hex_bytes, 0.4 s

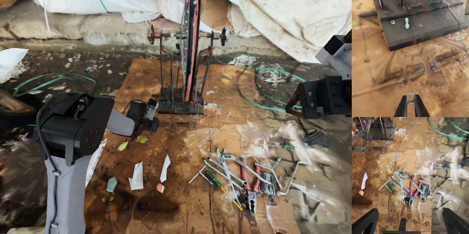R 300 250 221, 0 88 47, 100 -1 1, 92. L -106 624 455, 32 70 64, 92 -7 -39, 11. Camera 711, 0 79 61, 100 0 0

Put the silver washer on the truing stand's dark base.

8008008008008008000009F373690A7BA84A7D0ECA
